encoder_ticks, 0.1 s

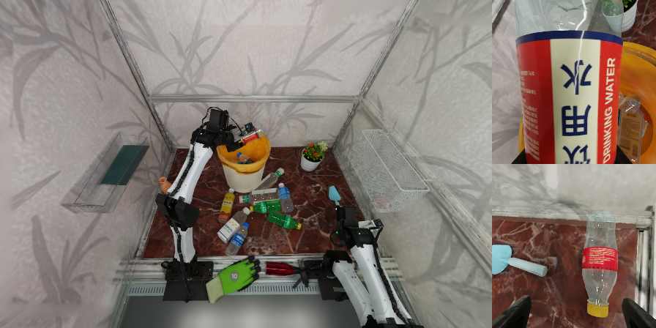R joints -4 34 28 -56 40 68, 136 -420 117, 32 -66 -68, -95 -23 -22, 81. L joints -20 112 129 -56 17 51, 465 76 353, 60 -54 -59, -80 -35 -49, 50. Camera -122 68 888, 64 -1 -77, -1 -100 1
2004,2434,2364,1408,2502,2827,81,1817,3320,3518,1409,2246,2630,50

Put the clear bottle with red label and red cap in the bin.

1979,2479,2350,1397,2514,2849,79,1835,3340,3551,1450,2275,2640,45
